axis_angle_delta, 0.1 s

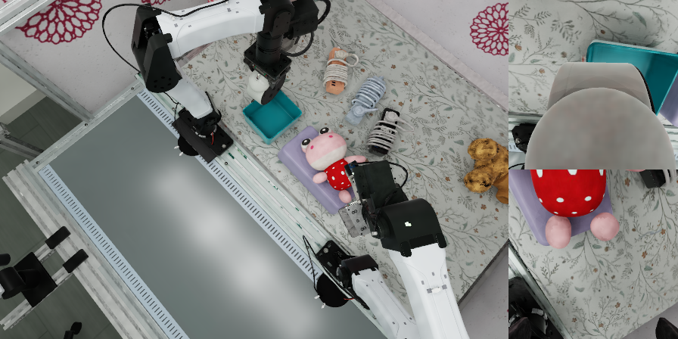R 120 -192 193, 35 -4 -94, 88 -31 35, 91. L 186 229 180, -4 0 -100, 8 -100 0, 58. Camera -134 -61 863, 17 18 -97, 72 -69 0

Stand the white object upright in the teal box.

right position: 0.0 0.0 0.0; gripper: 9.2
left position: 0.1 -2.1 0.9; rotation: 0.00 -0.67 -0.75 2.3; gripper: 1.7
